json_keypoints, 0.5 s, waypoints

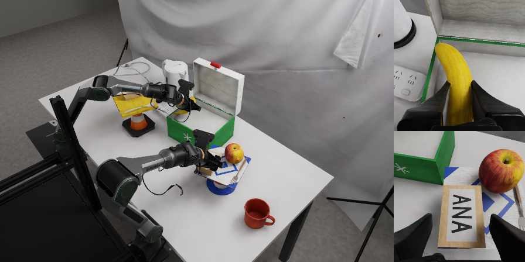R 319 -235 178, 62 23 -75, 35 -94 0, 75. L 501 76 148, 64 21 -74, 30 -96 -1, 25. Camera -230 -798 1037, 49 55 -68, 75 -67 0
{"right": {"points": [244.5, -263.3, 268.2, 302.2, -190.5, 178.5, 335.6, -279.8, 178.2]}, "left": {"points": [424.2, 51.6, 237.1, 507.4, 54.7, 147.8, 494.0, 97.8, 148.2]}}

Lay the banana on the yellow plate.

{"right": {"points": [244.3, -263.3, 268.3, 302.1, -190.5, 178.7, 335.4, -279.8, 178.3]}, "left": {"points": [424.0, 51.3, 242.8, 506.0, 59.0, 153.7, 494.8, 93.7, 153.8]}}
